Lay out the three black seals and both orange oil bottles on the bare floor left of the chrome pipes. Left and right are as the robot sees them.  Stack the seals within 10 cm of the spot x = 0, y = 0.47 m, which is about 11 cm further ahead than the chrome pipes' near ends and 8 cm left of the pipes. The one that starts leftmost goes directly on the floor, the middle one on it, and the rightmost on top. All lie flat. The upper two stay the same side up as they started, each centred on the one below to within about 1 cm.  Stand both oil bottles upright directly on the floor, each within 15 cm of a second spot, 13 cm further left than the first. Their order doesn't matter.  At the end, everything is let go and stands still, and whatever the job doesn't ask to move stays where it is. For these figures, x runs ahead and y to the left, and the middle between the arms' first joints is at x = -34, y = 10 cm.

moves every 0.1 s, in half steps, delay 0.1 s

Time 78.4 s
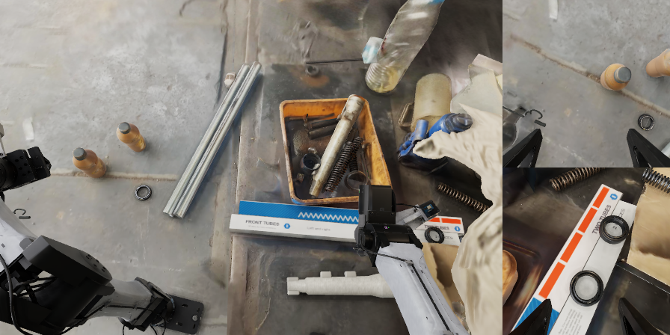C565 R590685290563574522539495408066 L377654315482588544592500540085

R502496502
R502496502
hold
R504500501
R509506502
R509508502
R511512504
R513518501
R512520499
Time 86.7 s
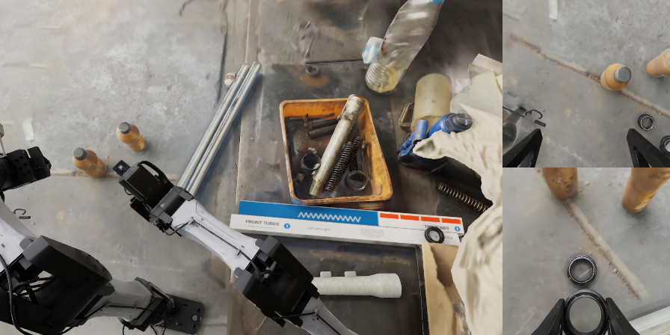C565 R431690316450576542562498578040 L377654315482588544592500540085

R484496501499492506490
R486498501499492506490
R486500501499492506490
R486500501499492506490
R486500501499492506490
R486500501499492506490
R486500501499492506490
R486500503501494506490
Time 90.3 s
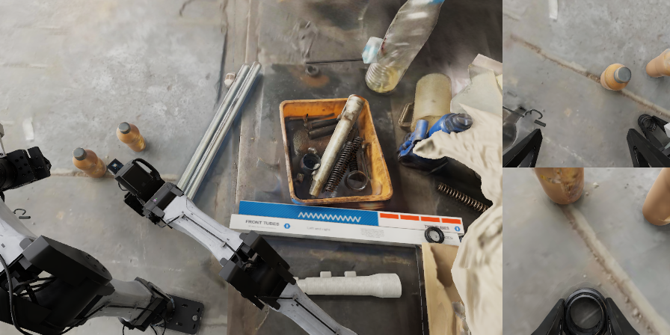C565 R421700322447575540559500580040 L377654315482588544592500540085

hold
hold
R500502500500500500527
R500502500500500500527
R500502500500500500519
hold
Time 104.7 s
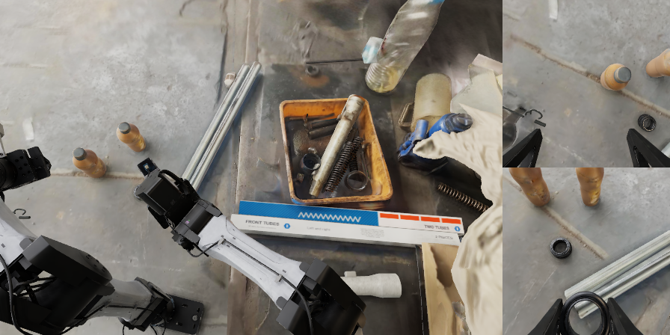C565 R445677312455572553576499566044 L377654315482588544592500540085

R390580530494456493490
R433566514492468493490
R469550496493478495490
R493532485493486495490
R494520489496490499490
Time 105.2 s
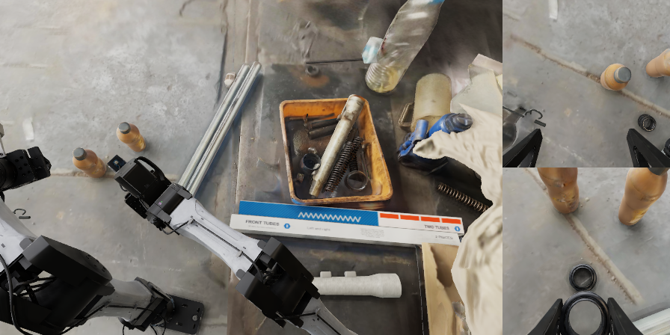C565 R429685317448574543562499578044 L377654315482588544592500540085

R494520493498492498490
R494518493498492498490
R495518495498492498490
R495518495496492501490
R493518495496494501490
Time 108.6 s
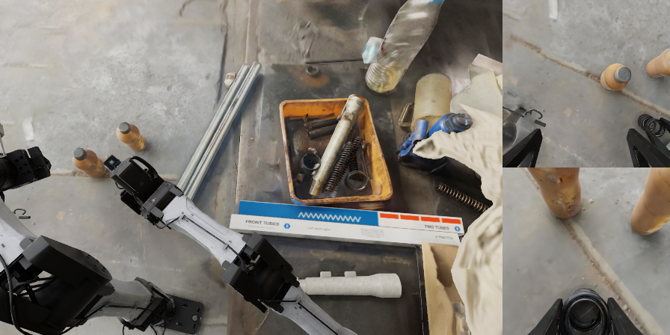C565 R421694323446572543561498579044 L377654315482588544592500540085

R494536499498494500490
R494538499498494500490
R496538499498494500490
R496538499498494500490
R496538499498494498490
R496540499496494499490
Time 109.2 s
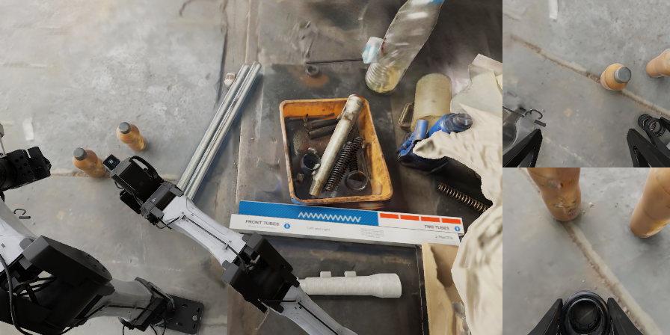C565 R421694323445571544561498579044 L377654315482588544592500540085

R496538499496494499490
R495538497496494499490
R496536499496494499490
R495534497498494500490
R496534499498494500490
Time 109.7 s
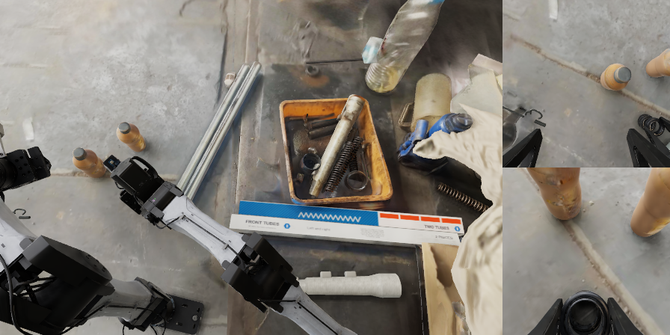C565 R421694323445571544561498579044 L377654315482588544592500540085

R496534499498494498490
R498534498496494499490
R498534498496494499490
R497534497496494499490
R495534497
R495534497496494499490
R495534497496494499490
R497534497496494499490
R497536497496494499490
R497536497496494499490
R497540497496496499490
R497544497
R497548497
R497552497496494499490
R497556497496494499490
R497560497496494499490
R497558497496494499490
R497556497496494499490
R497552497496496499490
R497550497496496499490
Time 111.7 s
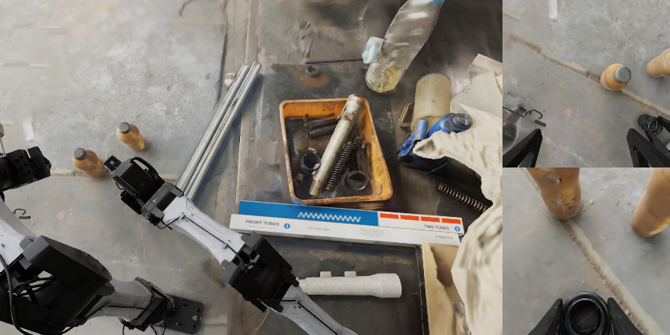C565 R420695323445571544561498579044 L377654315482588544592500539085

R499550496496494499490
R499550494496494499490
R499550494496494499490
R497546497496494499490
R497540497
R497540497
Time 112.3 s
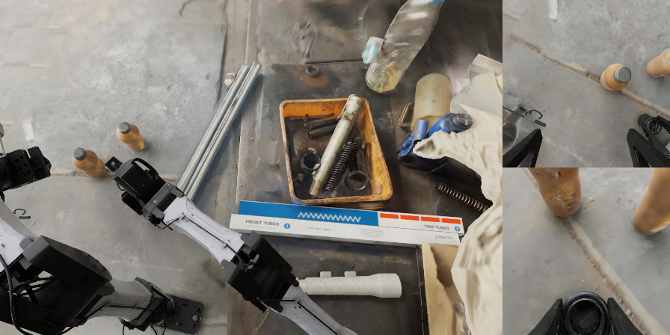C565 R421697323445572544561498579044 L377654315482588544592500539085

R497540497
R497540497
R497540497
R498540498
R500534498
R500500500500500500490
R500500500
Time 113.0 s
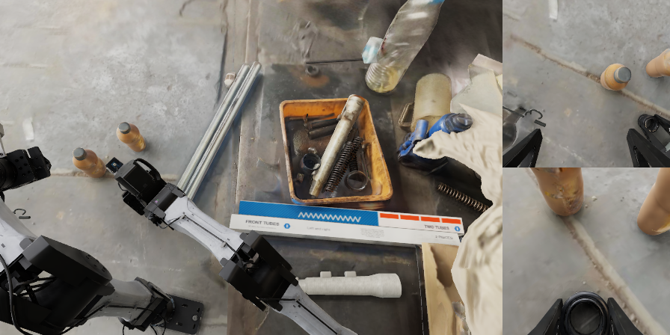C565 R420698323444571542560499580044 L377654315482588544592500539085

hold
hold
R500500500500500500523
R500500500500500500523
R500500500500500500518
hold
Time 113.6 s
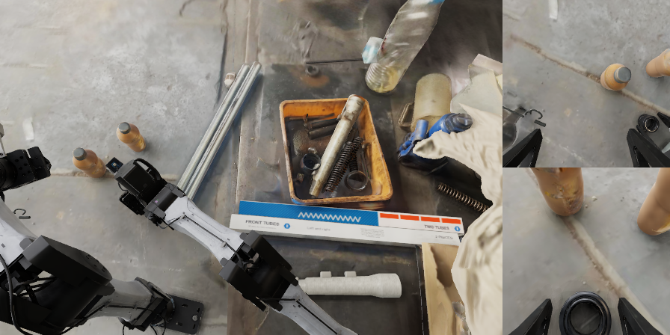C565 R420698323444571542560499580065 L377654315482588544592500539085

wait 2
R510482492
R519464486498500498500
R542428468497500497500
R557368459
R572328446503500503500
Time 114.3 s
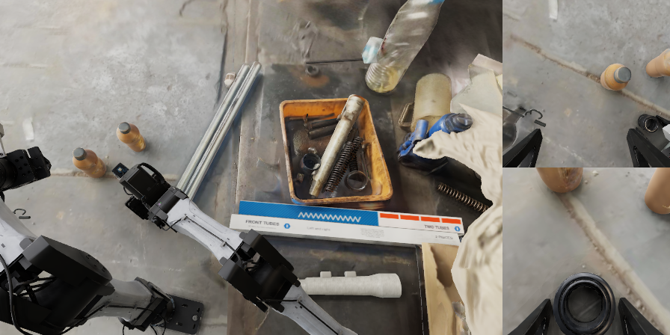C565 R425702320448576539560499580066 L377654315482588544592500539085

R578310443506500507500
R576328445503500505500
R578362444
R555418462
R537460474
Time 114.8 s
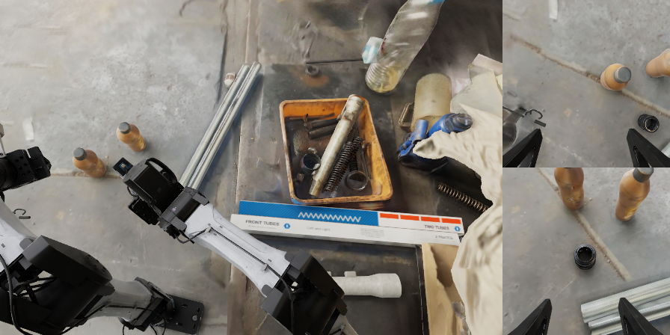C565 R438674310446573541560499580066 L377654315482588544592500539085

R519482486
R516488486
R512482489
R510480492
R510480492
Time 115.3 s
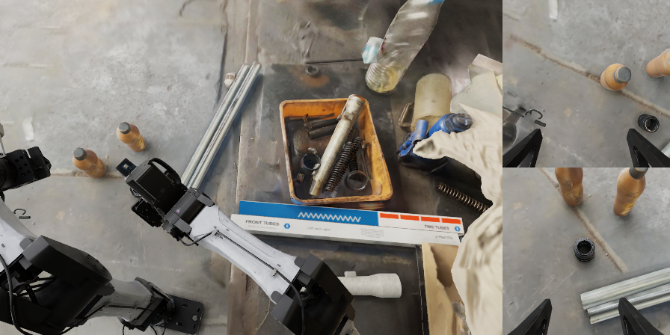C565 R440673309447575540560499580066 L377654315482588544592500539085

R509478492
R509478492
R507476494
R507476494
R505472495
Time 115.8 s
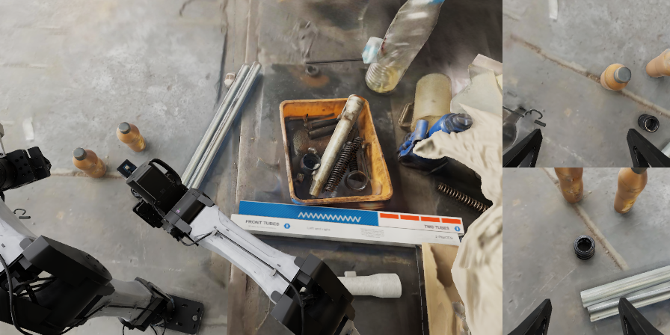C565 R441673308448575540560500580066 L377654315482588544592500539085

R505472495
R505474495
R505472495
R505472495
R505472495
R505472495
R505472495
R505472495
R505472495
R505474495
R503476497
R502488498
hold
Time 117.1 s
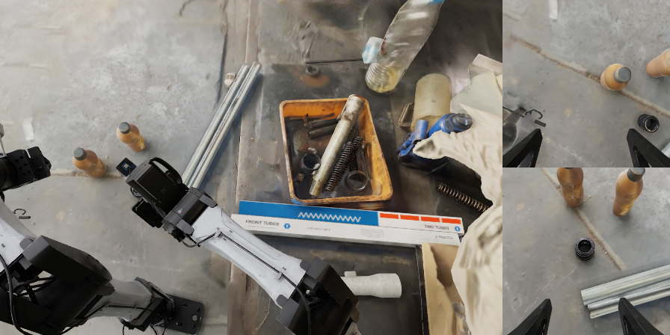C565 R441670308446574540560500580066 L377654315482588544592500539085

hold
hold
hold
hold
hold
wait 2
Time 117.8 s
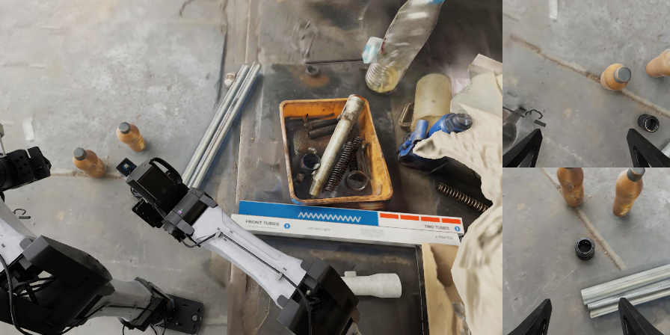C565 R442670308447574540560500580066 L377654315482588544592500539085

hold
hold
hold
hold
hold
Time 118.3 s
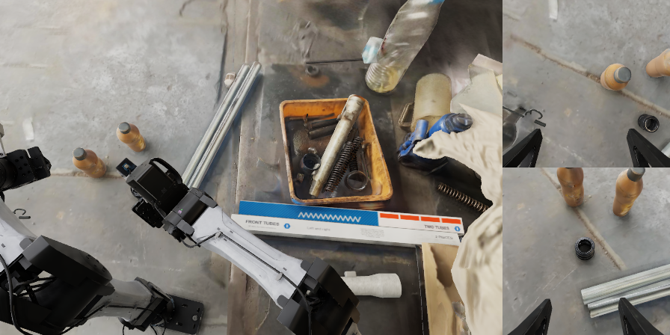C565 R442670308447574540560500580066 L377654315482588544592500539085

done
